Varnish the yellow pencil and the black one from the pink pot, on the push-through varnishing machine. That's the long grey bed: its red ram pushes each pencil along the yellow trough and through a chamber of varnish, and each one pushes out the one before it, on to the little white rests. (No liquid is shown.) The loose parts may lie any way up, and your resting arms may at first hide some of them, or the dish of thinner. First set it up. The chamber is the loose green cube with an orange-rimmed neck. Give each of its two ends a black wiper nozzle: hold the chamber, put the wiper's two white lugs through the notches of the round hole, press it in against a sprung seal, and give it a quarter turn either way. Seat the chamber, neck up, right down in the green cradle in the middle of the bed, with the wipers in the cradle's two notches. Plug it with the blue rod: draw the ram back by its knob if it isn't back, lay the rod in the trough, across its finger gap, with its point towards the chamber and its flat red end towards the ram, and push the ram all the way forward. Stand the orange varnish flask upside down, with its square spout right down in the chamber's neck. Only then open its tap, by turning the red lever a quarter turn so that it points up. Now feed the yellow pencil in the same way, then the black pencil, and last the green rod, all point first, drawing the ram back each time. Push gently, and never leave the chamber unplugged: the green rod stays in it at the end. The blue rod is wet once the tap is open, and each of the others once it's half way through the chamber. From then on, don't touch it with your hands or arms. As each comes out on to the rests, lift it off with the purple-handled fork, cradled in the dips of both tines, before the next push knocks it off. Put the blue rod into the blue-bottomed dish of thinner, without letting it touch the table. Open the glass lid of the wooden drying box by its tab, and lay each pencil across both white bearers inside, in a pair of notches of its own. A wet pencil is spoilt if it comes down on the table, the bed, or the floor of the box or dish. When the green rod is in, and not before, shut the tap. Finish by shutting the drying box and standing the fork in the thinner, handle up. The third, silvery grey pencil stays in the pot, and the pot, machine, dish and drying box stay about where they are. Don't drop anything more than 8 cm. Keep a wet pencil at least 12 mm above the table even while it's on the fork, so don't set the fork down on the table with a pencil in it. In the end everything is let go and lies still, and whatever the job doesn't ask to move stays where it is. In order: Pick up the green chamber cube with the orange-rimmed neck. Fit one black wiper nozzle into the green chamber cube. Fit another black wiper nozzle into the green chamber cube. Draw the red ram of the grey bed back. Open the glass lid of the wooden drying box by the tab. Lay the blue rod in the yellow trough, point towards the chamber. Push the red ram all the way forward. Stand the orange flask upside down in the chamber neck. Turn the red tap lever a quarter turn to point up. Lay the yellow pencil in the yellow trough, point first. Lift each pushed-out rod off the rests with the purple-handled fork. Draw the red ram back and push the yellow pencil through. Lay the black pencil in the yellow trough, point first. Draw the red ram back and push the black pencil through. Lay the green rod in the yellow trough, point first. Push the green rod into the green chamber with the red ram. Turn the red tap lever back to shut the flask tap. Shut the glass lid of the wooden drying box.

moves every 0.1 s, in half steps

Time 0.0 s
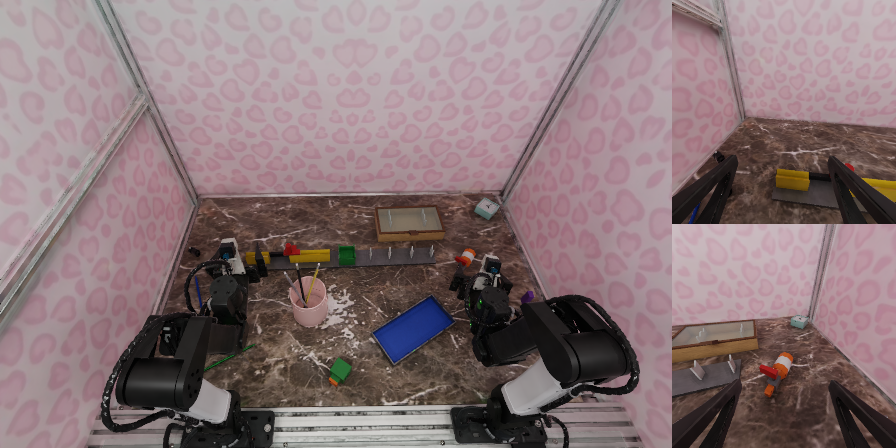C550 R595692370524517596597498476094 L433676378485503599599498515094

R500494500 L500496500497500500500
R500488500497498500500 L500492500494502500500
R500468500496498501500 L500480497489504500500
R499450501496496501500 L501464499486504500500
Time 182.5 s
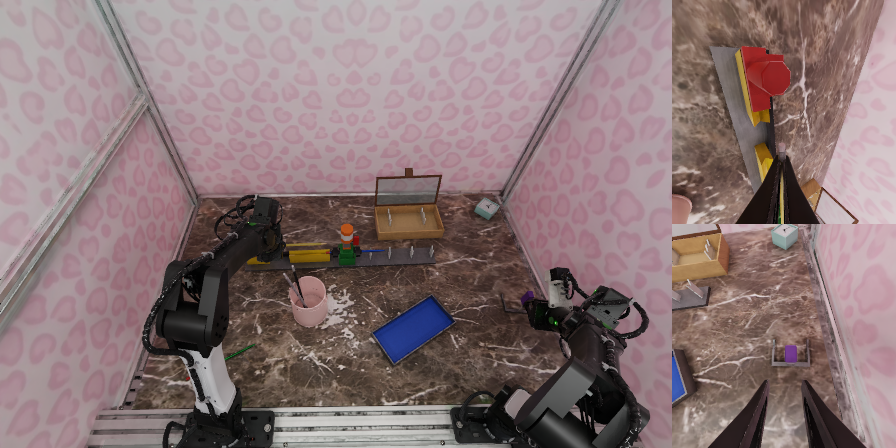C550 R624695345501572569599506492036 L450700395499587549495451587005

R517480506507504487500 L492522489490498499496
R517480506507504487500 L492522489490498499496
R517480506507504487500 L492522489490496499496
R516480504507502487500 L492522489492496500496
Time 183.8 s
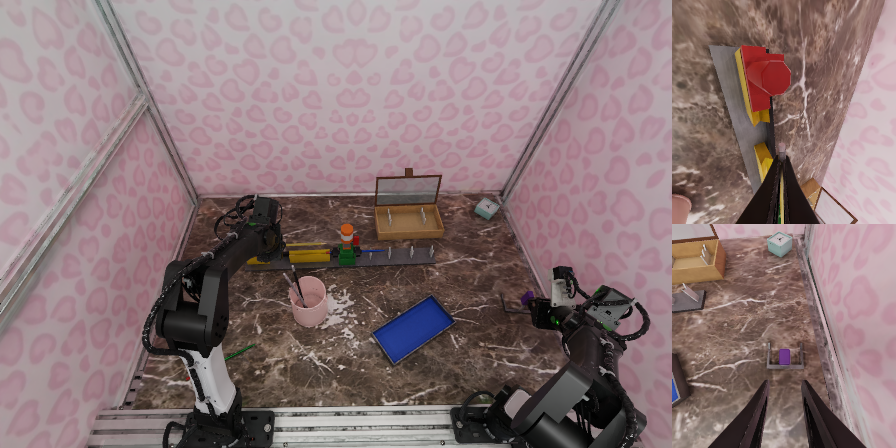C550 R626693345505570571599502490036 L450700395499587550495451587005

R504496501 L492522489490496501496
R503496503 L492522489490496501496
R503496503 L492522489490498501496
R504496501 L492522489490498501496
R503496500 L492522489490498501496
R501496501 L492522489490498501496
R501496501 L492522489490498501496
R501496501 L492522489490496501496
R501502507 L492526489490496501496
R501508516500498497500 L489530489490498501496
R501520527 L489540489490498501496
R499532535 L489548489490498501496
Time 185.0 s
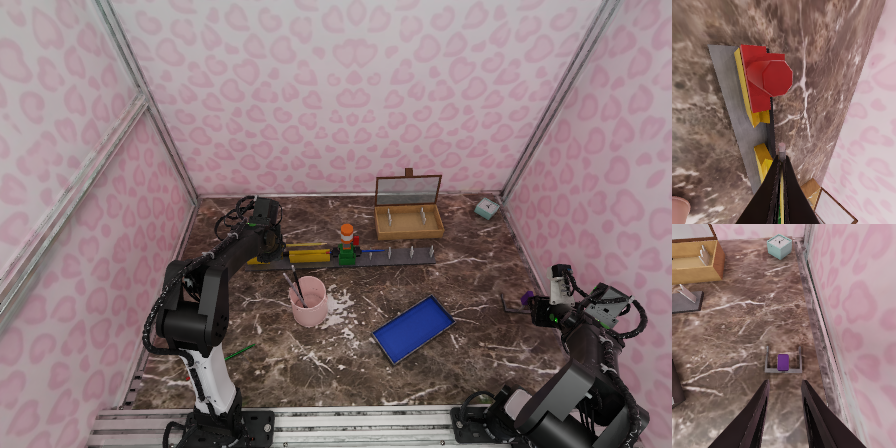C550 R626694347506570571600500491036 L450701395499587550495450587005

R500538537 L487554487489496503496
R504536538 L487552490490496501496
R508528534 L487542490490496501496
R507522530 L489534492493496501496
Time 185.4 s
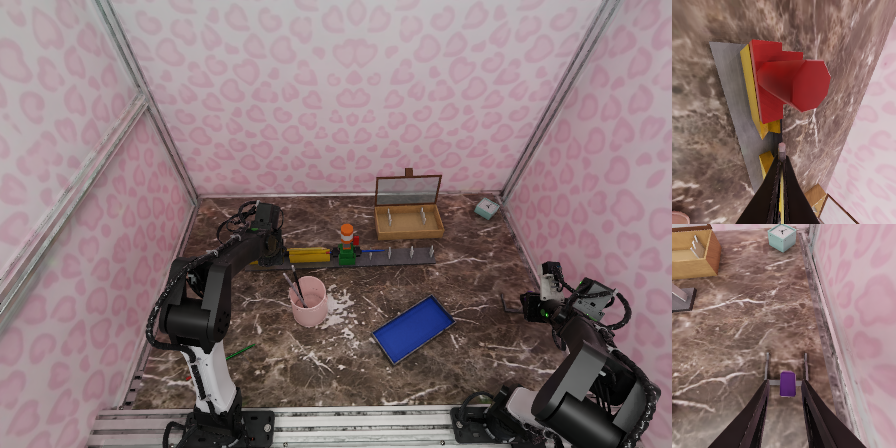C550 R626700352505571570600501492036 L450705395499587549495451587005

R507514521 L487526490493496501496
R504510516 L487524490492496503496
R501508510 L487524490492496503496
R500510506 L487522490492496503496
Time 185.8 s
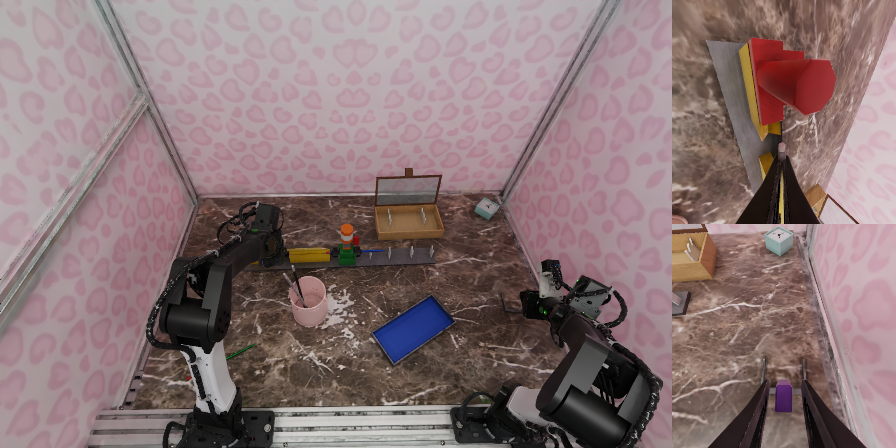C550 R627700354507570571600500491036 L450706395499587549495451587005

R497510503 L487522490490496501496
R496512501 L486524489490496501496
R496512501 L487522487490496501496
R496512501 L487522487490496501496
R496510501 L487522487490496501496
R497510500 L487524487490496501496
R497510500 L487522487490496501496
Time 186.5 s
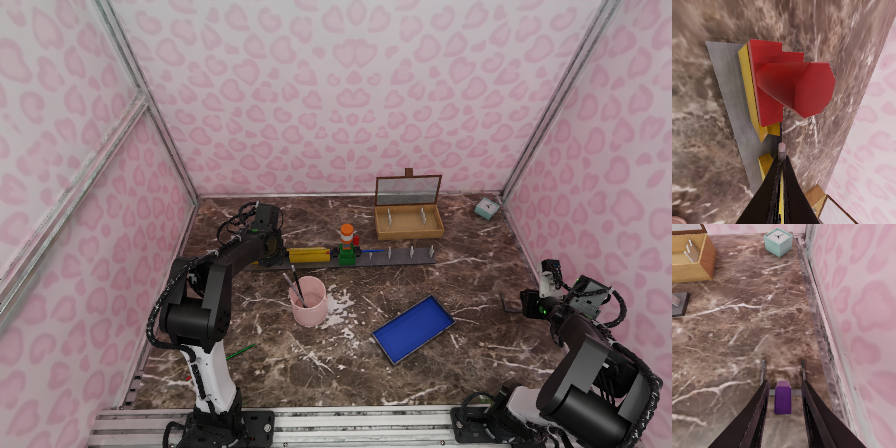C550 R627700355507570572600500491036 L450706395499587549495451587005

R496510501 L489522489490498501496
R496510501 L492518489492498503496
R496510501 L492518489492498503496
R496510501 L492518489492498503496
R497510500 L492518489492498503496
R497508500 L492518489492498503496
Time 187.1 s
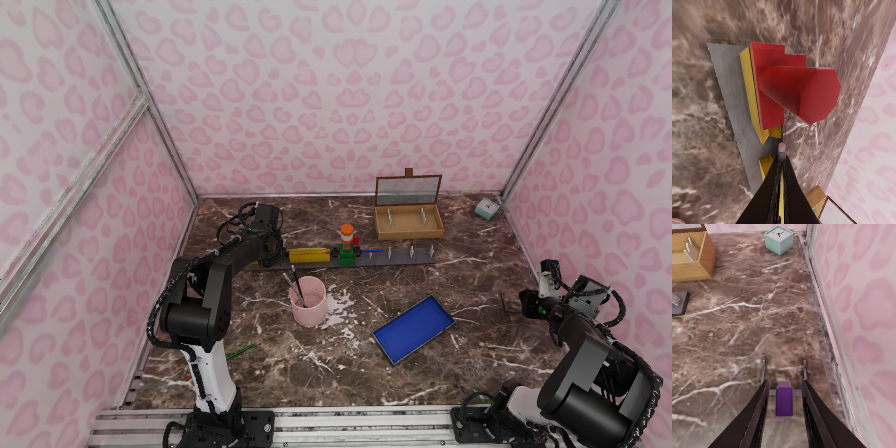C550 R627701355507570571600500491036 L450706395499587549495451587005

R497506500 L492518489492498503496
R497504500 L492518489492498503496
R499504499 L492514489493498501496
R499504499 L492508492493498501496
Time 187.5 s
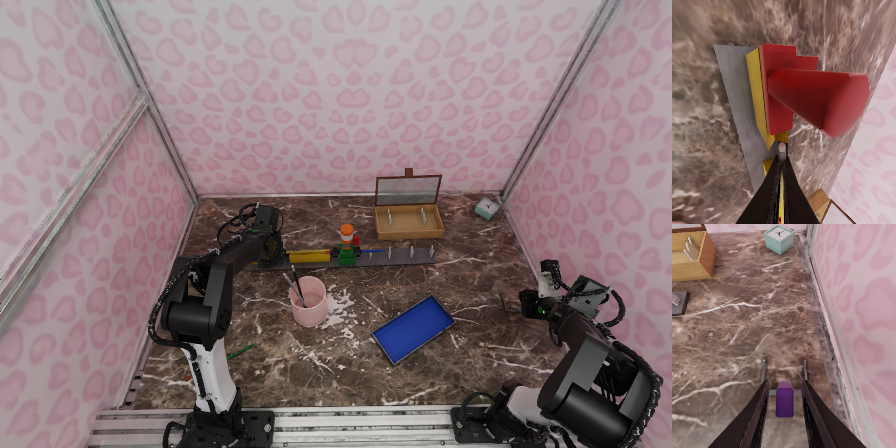C550 R627701355506570571600500491036 L449708394499588547495453588005

L494504494
R499504499 L496502496
hold
hold
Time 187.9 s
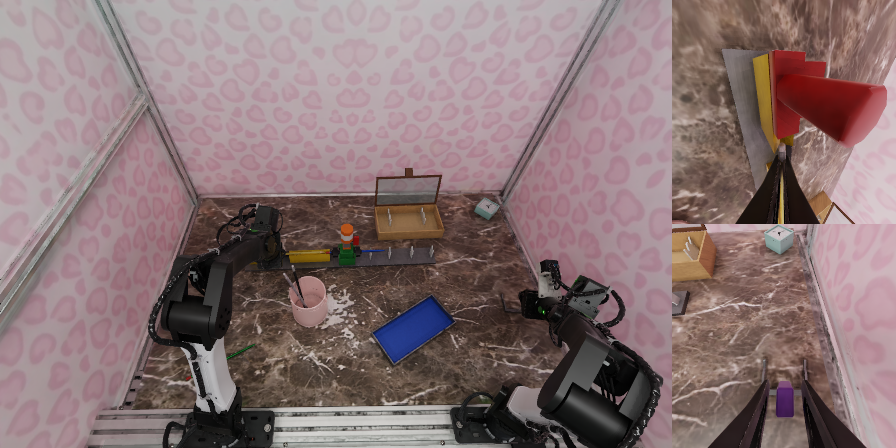C550 R627701355506570571600500491036 L449709393498589545494455589005

L499496501
hold
L499496501
L500496503
R500500500501500501463 L499496504501500501521
R500500500501500501463 L499496504501500501521
R500500500501500501484 L499496504501498501516
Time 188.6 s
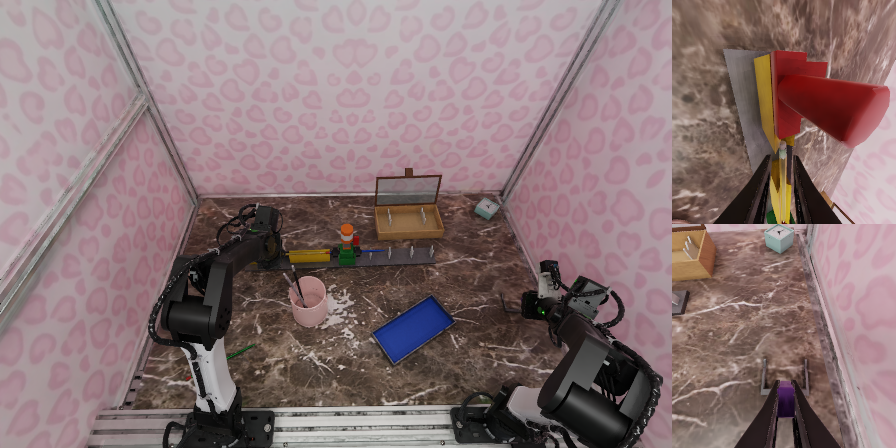C550 R627701355506570571600501491014 L449709393498589545494455589024

R500500500501500501486 L499496504
R500500500501500501486 L499496504
R500500500501500501486 L500496503
L500496503
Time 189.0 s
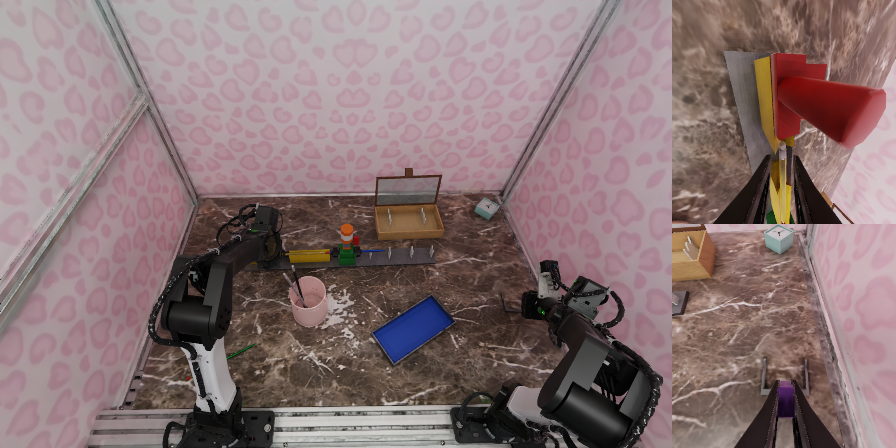C550 R627701355507570571600500491014 L448709393498589545494455589025

L500496503
L500496503
L500496503
R500492500 L501490499
R499484501 L503484494
R493466504497500503490 L503464483500506500500
R486450508 L500446472500512503500
R462442524490500504490 L492418458499536516518
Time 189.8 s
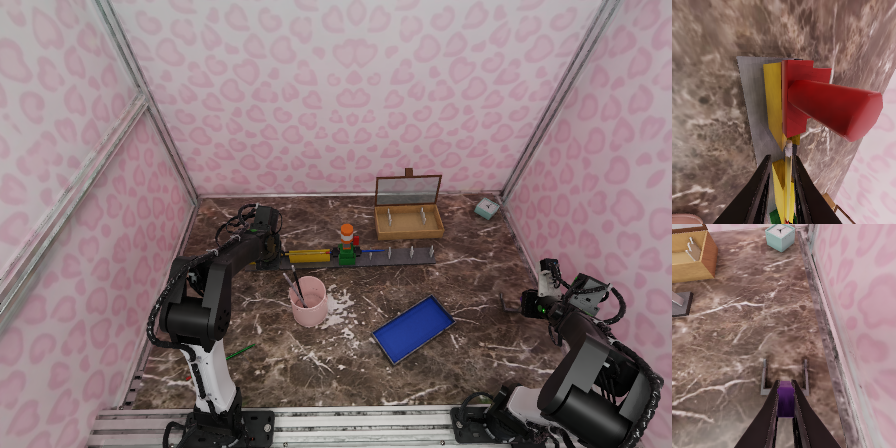C550 R625699355505572569600503491014 L448707391497590543497457590029

R442440538487500501490 L486400449500560525518
R414446552484498501490 L473402445500584540509
R402454555483500500490 L468412445499598547500
R392456556486500497490 L468432453499606552500
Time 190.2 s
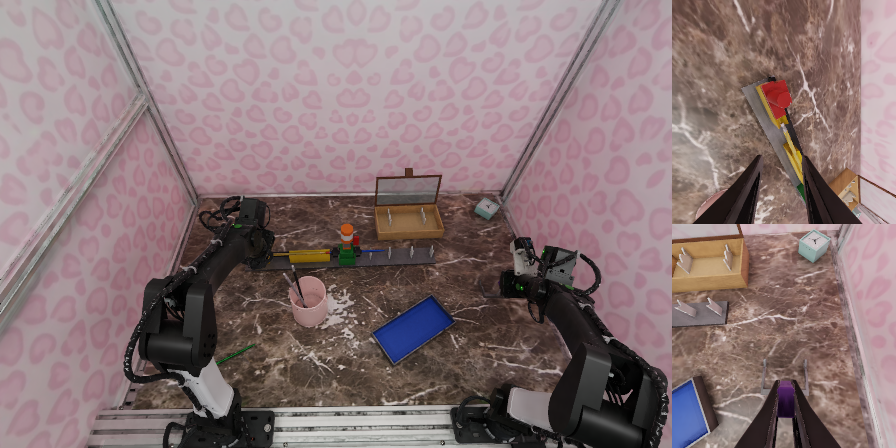C550 R608692365498576564600503499014 L443692385496589545535459584042

R390456559492500494490 L470446462499610555500
R387454562499502493490 L472462477500612557500
R385448566507504493490 L473472490501610555500
R385444575516508496490 L473486507504608555500
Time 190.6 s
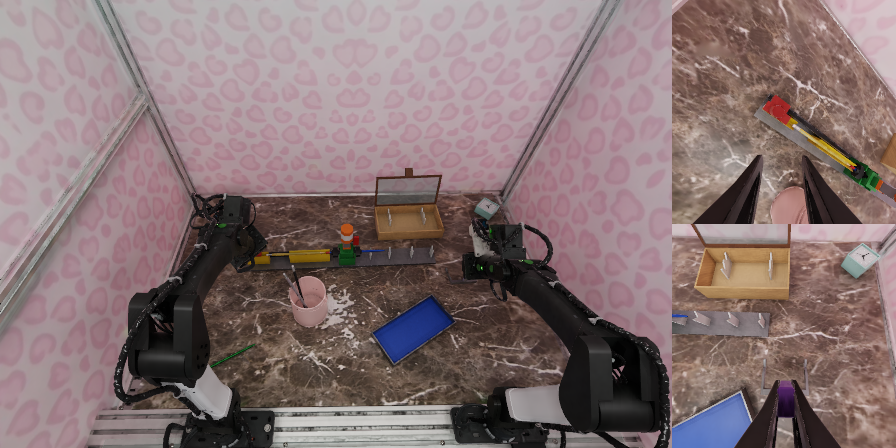C550 R585688374494579562600502508014 L437688383494589546579476556042

R385444583523512497490 L473494521506606554500
R390454588524514499490 L476506530506592545500
R392464593527514501490 L480520534504578538500
R418480579524512501490 L489522531503556525500
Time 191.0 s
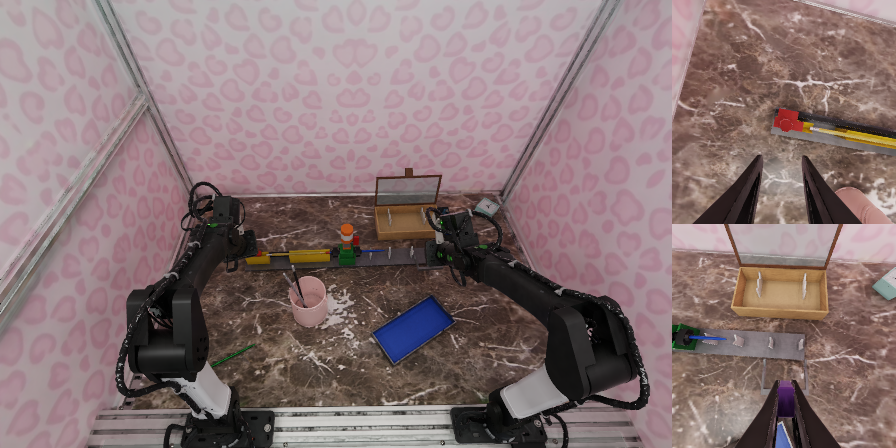C550 R566688383493576564600501510014 L432690384493588547597494524042

R441494568521512501490 L497514525504540516500
R470502552518510501490 L503498520507526507500
R486504545518510501490 L506492517508516503500
R494498540518508501490 L507490516508512500500
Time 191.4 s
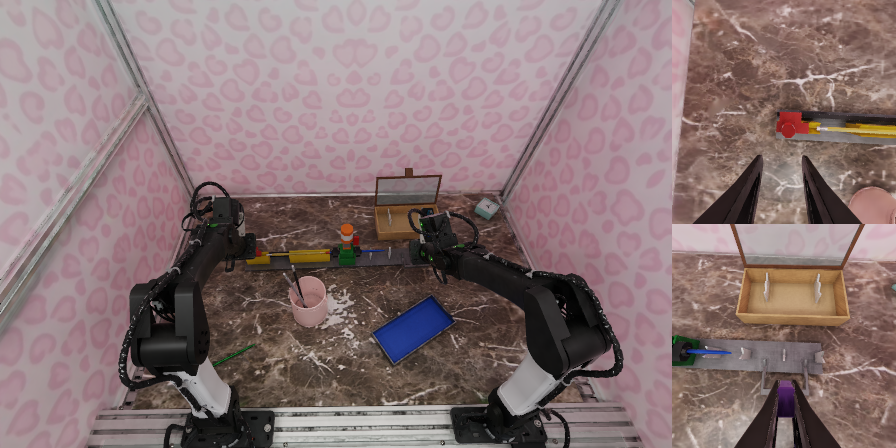C550 R558694389494575566600501507014 L431693386493589546599502511042

R497500531517506500490 L507490516508508497500
R500502523513504499490 L508492514508508497500
R501498518510504499490 L507492513508506497500
R501490516510504499490 L507492513507506496500
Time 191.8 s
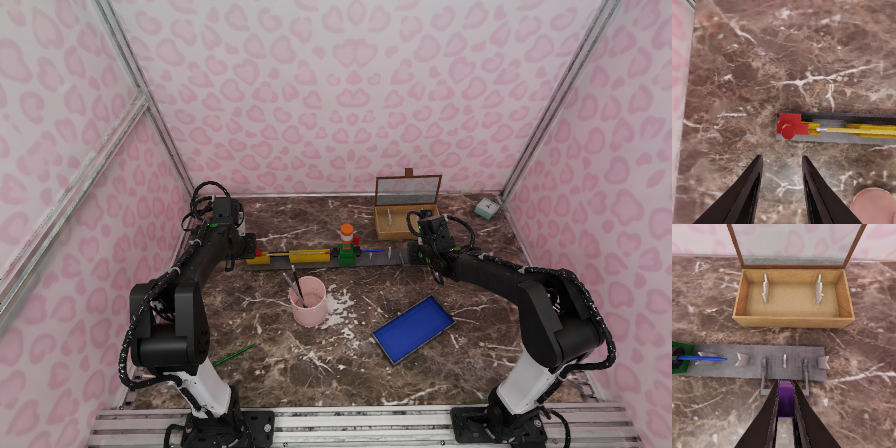C550 R557697391494573568600502506014 L431693386493588547599503510042

R501484516510504499490 L508492511507506496500
R503484514510504499490 L508492511507506496500
R504484513508504497490 L508492511507506496500
R503486511508504497490 L508492511506506497500
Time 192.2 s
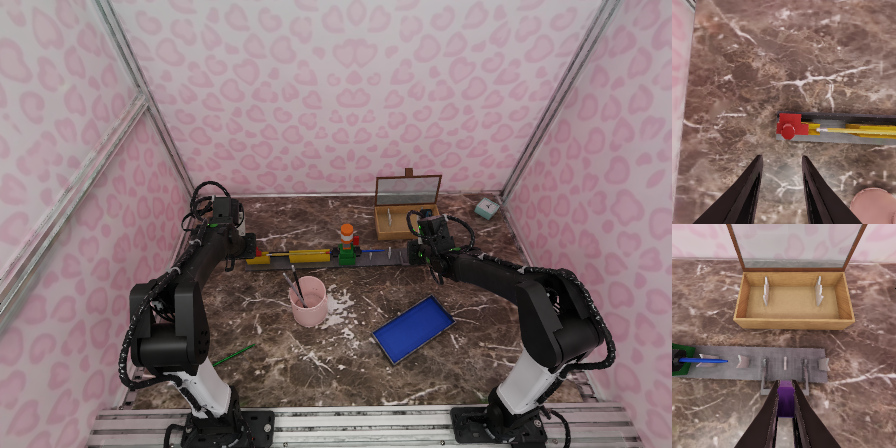C550 R557697391494573569600502506014 L431693386493588547599503510042

R503486511508504497490 L508492511506506497500
R503486511508504497490 L508492511506506497500
R503486511508502497490 L508492511507506496500
R503486511507502496490 L508492511507506496500
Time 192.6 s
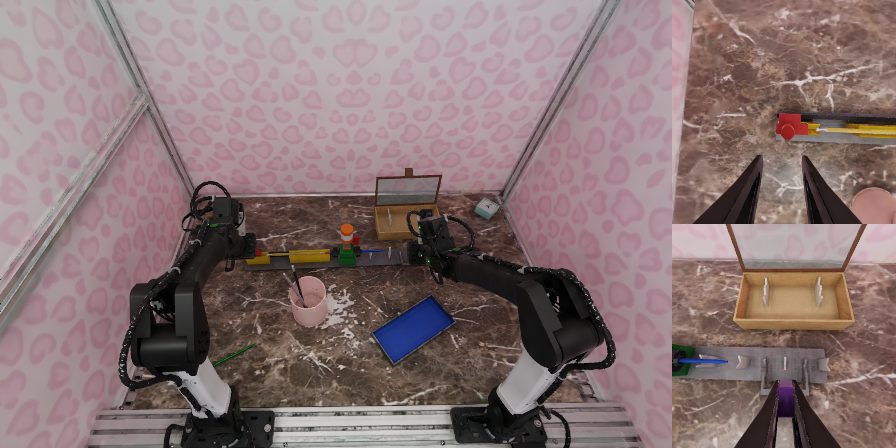C550 R557697391494572569600502506014 L431693386493588547600503509042

R503486511507502496490 L507492510506506497500
R503486511507502496490 L506494508506504497500
R503486511507502496490 L506494508506504497500
R503486511507502496490 L506494508506504497500
R503484511507502496490 L506494508506504497500
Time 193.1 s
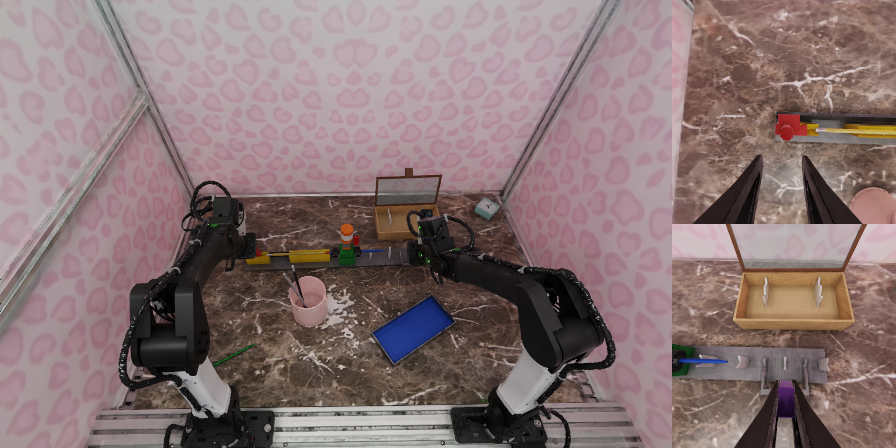C550 R557697391494572569600502506014 L431693386494588547600502509042

R504486510507502496490 L506494508506504497500
R501486510506502497490 L506494508506504497500
R501486510507502499490 L504494507
R501486510507502499490 L503496503
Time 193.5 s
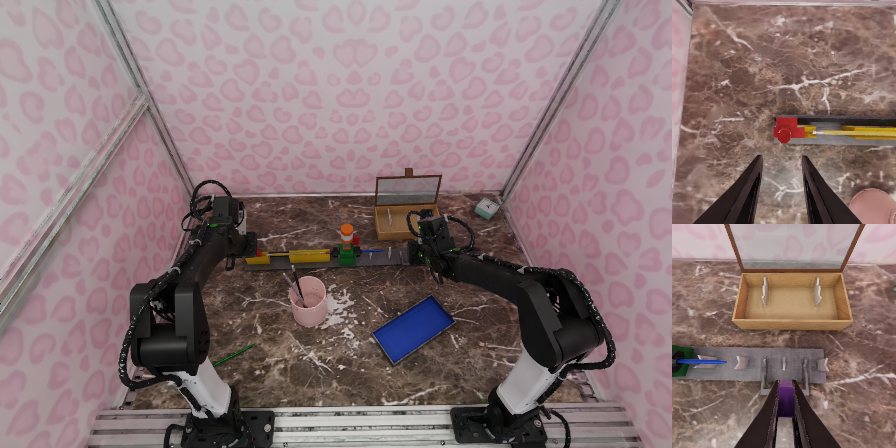C550 R558697391495572569600502506014 L432692387495587549600501508042

R501486510506502497490
R501486510506502497490
R501488507506502497490
R500488508506502497490
R500488508506502497490
R500488508
R500488508
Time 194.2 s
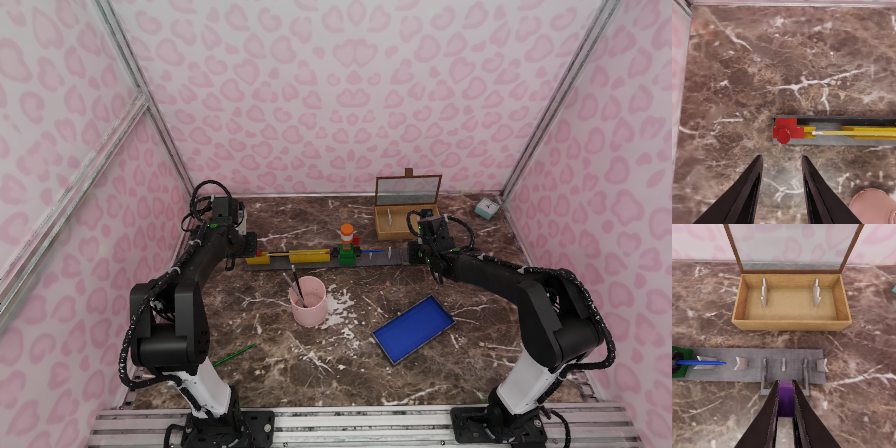C550 R558697392495572569600501505014 L432692388496587549600501507042

R500488508
R500488508
R499490507
R500490506 L500496500
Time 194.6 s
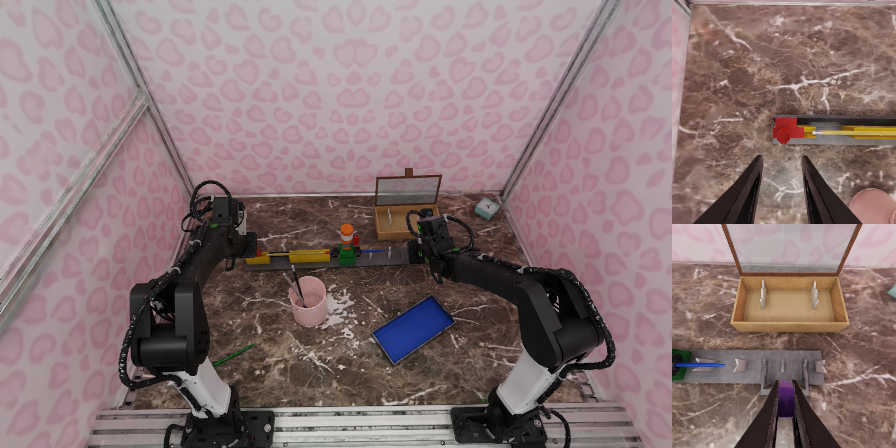C550 R558696392497571570600501504014 L432692387496587549600501507042

R499492504 L500496500
R499492504
R499492504
R499492504 L500500503
R497492503 L500504506
R497492503 L500516511
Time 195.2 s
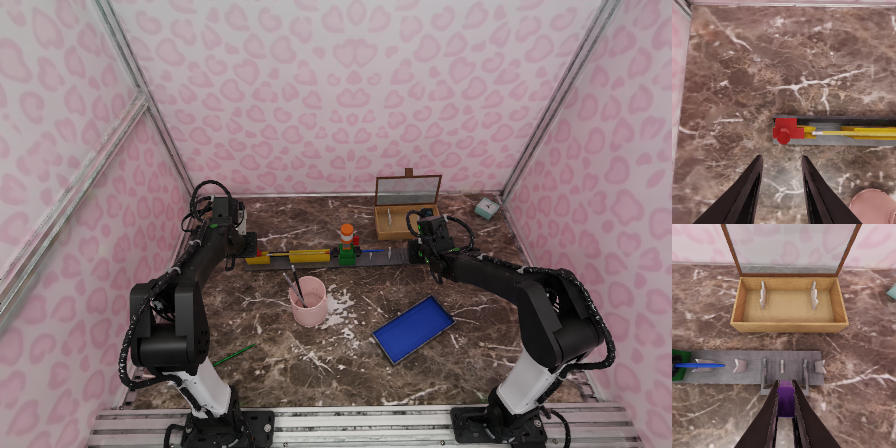C550 R558696392497571571600500504014 L432692388496587550600501507042

R499492504 L499526516
R499492504 L499540521
R499494504 L499554527
R499494504 L500562525
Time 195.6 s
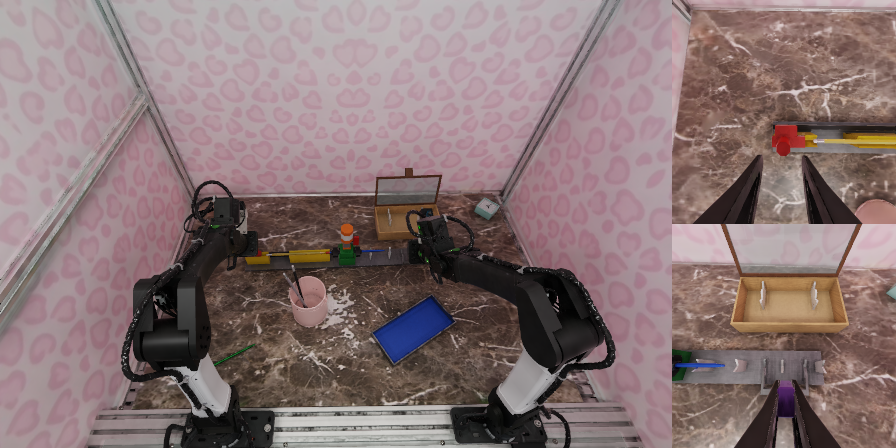C550 R558696392497571571600500504014 L432695391496586551600501507042

R499492504 L500558523
R499492504 L500542517
R499494504 L500532514
R499494504 L500526508
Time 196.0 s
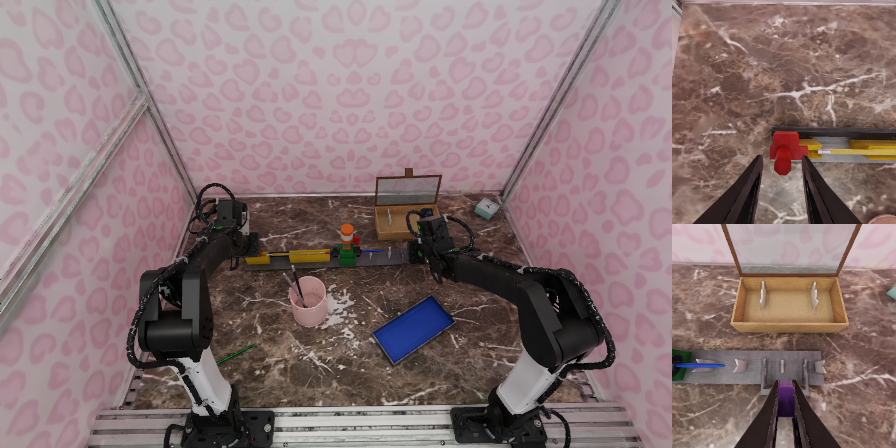C550 R558696392497571571600500504014 L432699393496586551600501507042

R499494504 L500526506
R499494504 L500526503
R499494504 L501526501494500500500
R499494504 L500526500493500499500
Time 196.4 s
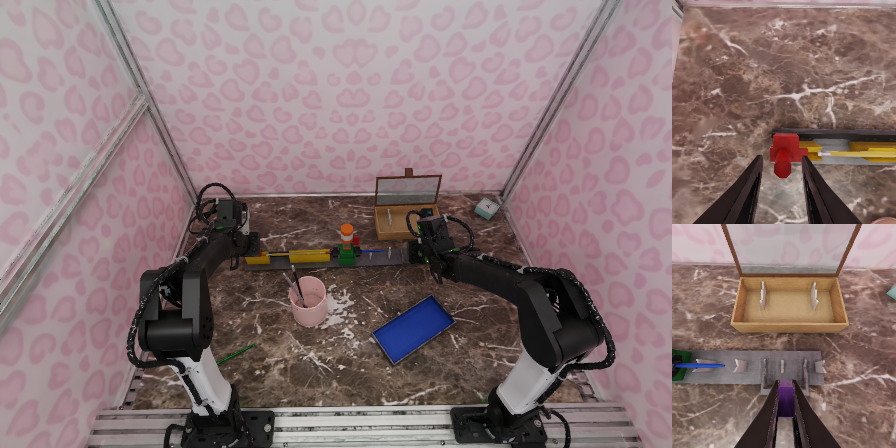C550 R558696392497571571600500504014 L432699393496585552600501507042

R497494503 L500526500493500499500
R497494503 L500526500493500499500
R499496501 L500526500494500500500
L500524500494500500500
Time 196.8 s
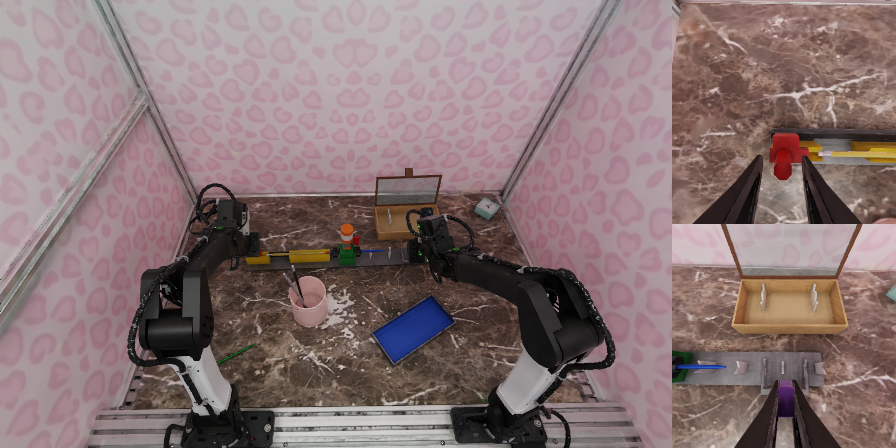C550 R558696392497570571600501504014 L432700393496586551600500507042

L501520501
L501514501
L501514501
L501514501
L501514501
L500512500
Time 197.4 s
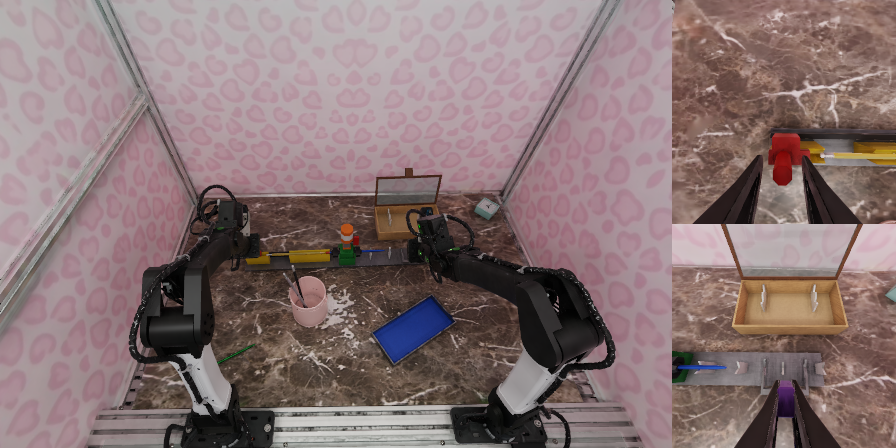C550 R558695393497570571600501504014 L432702393496587550600500507042

L500506500
hold
hold
hold
L507500501500500500486
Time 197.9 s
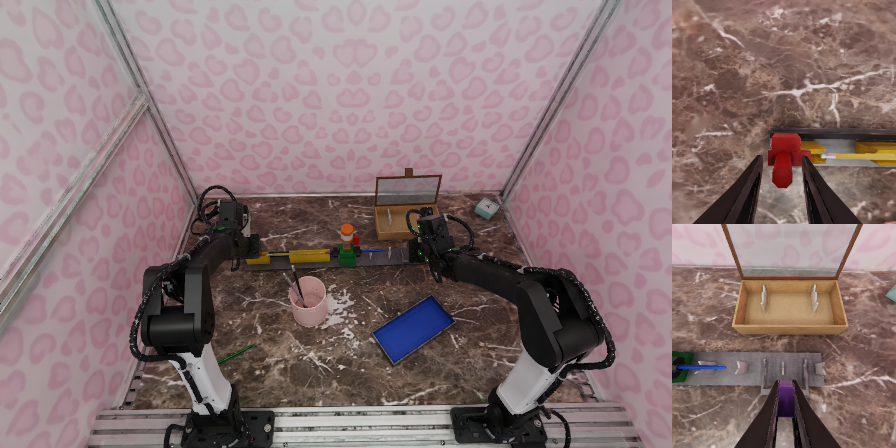C550 R558695393497570571600501504014 L432702393496587549600500507039

L513500501500500500486
L517500503500500500492
L520500503
L518500501
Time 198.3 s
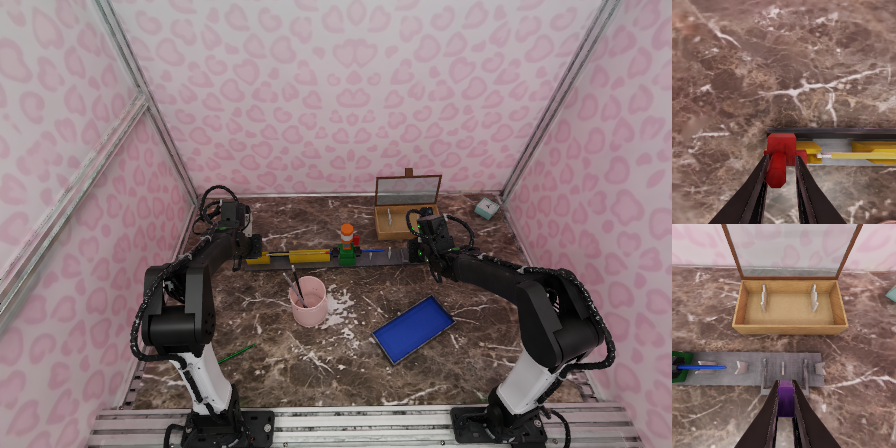C550 R558695393497570571600501504014 L433702393497587549600500506029

L517500503
L517500503
L525500503
L528500503
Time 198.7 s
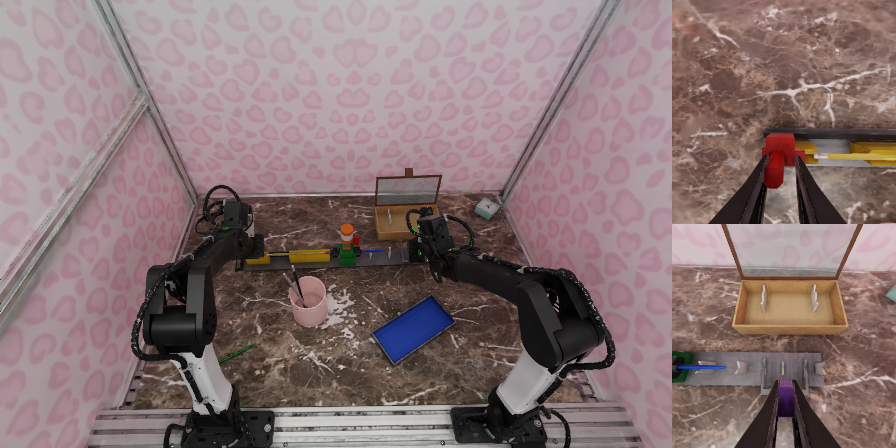C550 R558695393497570571600501504014 L435702393495587549600501507029

L531500503
L528500503
L528500503
L528500503
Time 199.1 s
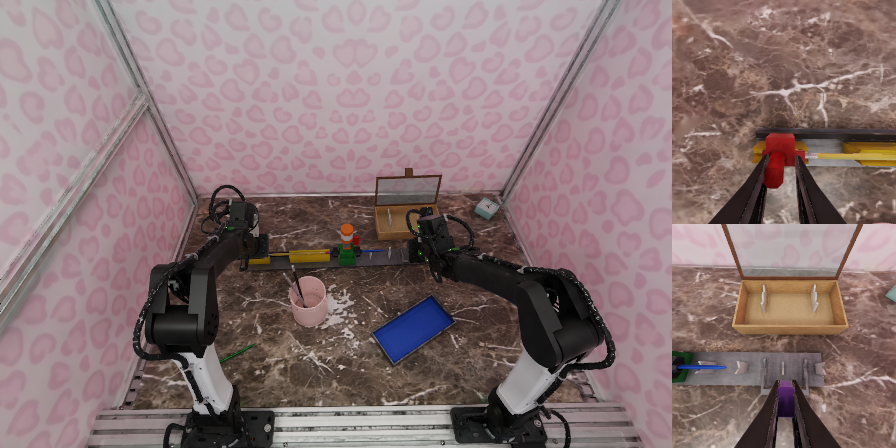C550 R558695393497570571600501504014 L438702394495587550600502507029

L530500504
L525500503
L525500503
L527498504
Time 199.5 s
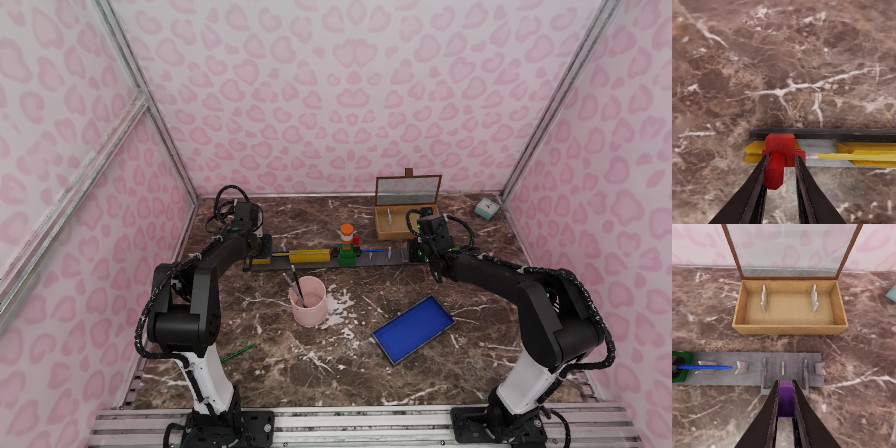C550 R558695393497570571600501504014 L440703394495587550600502507029

L531498503
L533498504
L533496504
L530496504
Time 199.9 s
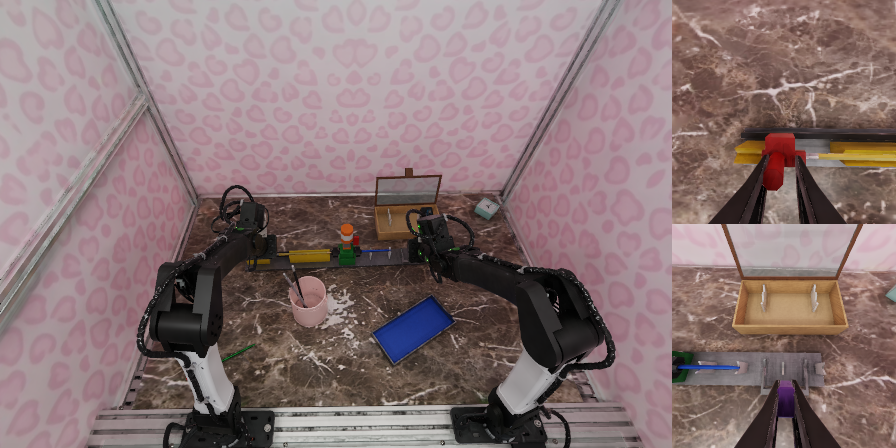C550 R558695393497570571600501504014 L443703394495587549600502507029

L530496504
L530496504
L531496506
L531496506
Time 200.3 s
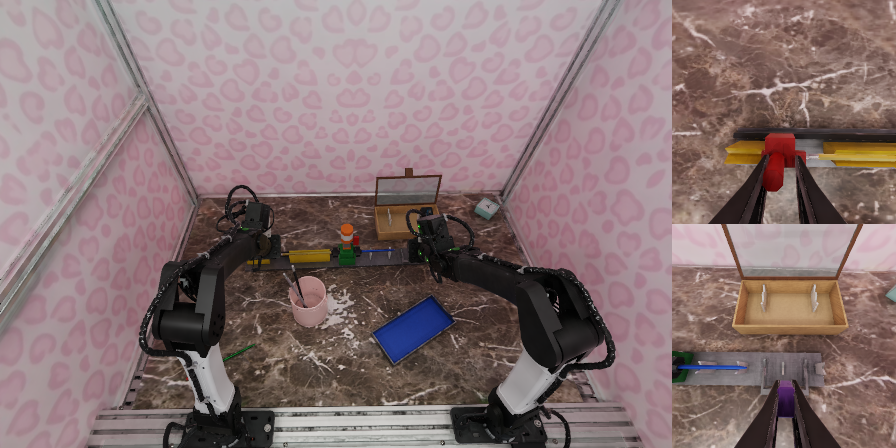C550 R558695393497570571600501504014 L446703394495587550600502507029

L533494504
L530494504
L528492503
L528494503
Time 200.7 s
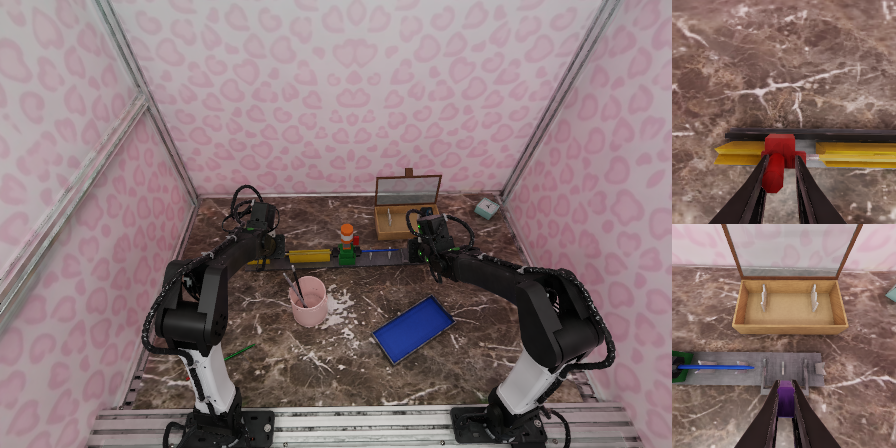C550 R558695393497570571600501504014 L449703394495587550600502507029

L530494504
L531492503
L531494503
L531494503
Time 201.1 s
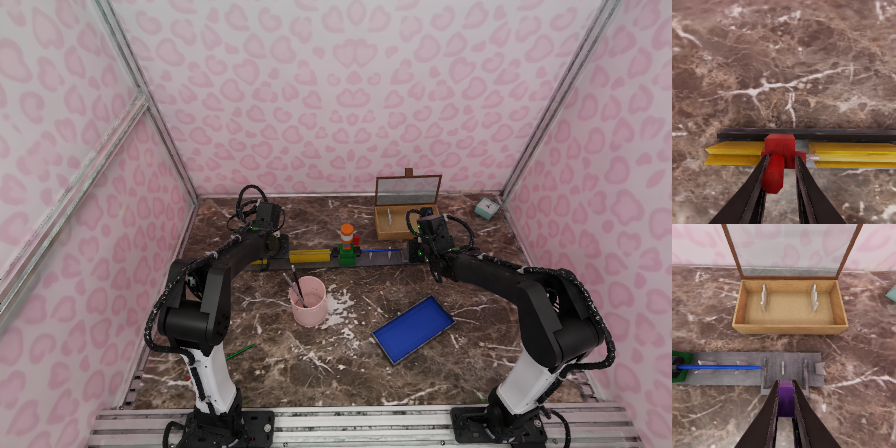C550 R558695393497570571600501504014 L452703394495587550600502507029

L531494503
L530494504
L530494504
L528494503
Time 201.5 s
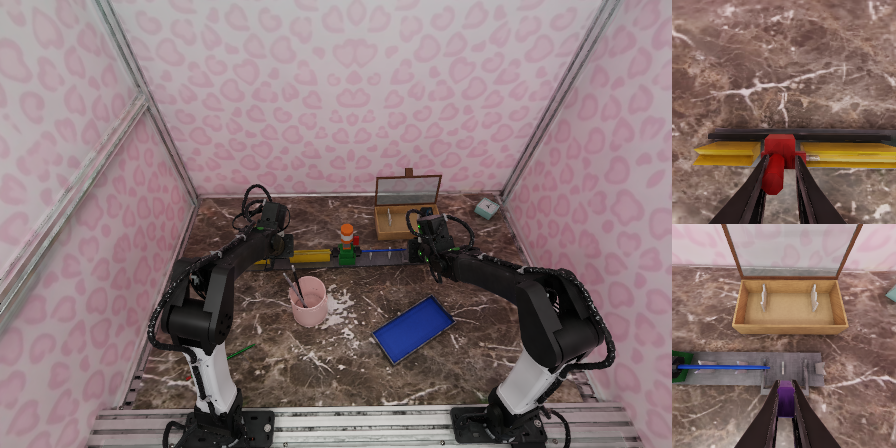C550 R558695393497570571600501504014 L455704395496587550600501506029

L530494501499500499500
L530492501
L530492501
L530494501
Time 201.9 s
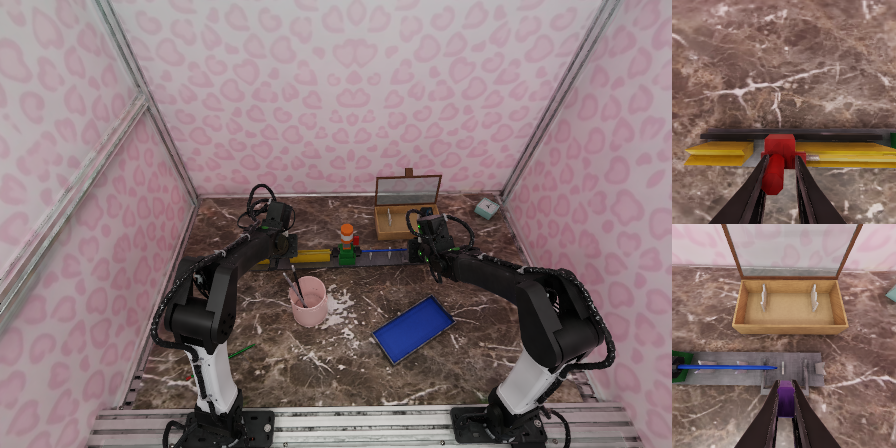C550 R558695393497570571600501504014 L457704395496587549600501506029

L531492503
L531494503
L531494503
L530494501
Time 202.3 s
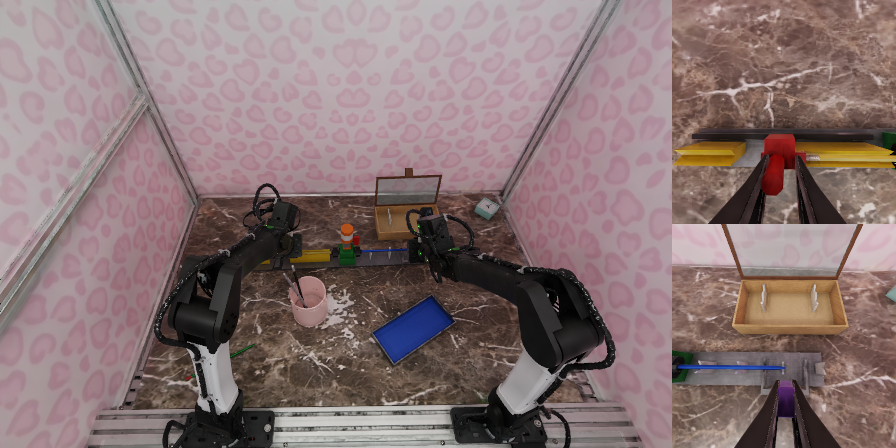C550 R558695393497570571600501504014 L461704395496587549600501506029

L528492503
L530494501
L531494503
L531494503
